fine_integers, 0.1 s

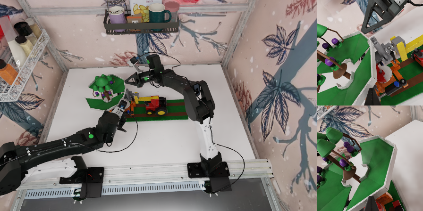R 423 89 207, 2 96 -29, 85 -17 -49, 0. L 265 124 198, 95 -11 -30, -25 -84 -48, 0. Camera -193 -48 893, 55 -3 -83, -4 -100 0
42272,8918,20671,-16905,-9365,-7126,0,26529,12437,19754,-22328,7383,-16992,0

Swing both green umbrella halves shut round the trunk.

42779,9808,19762,-16839,-9400,-7134,26,26644,12547,19742,-22281,7492,-16991,0
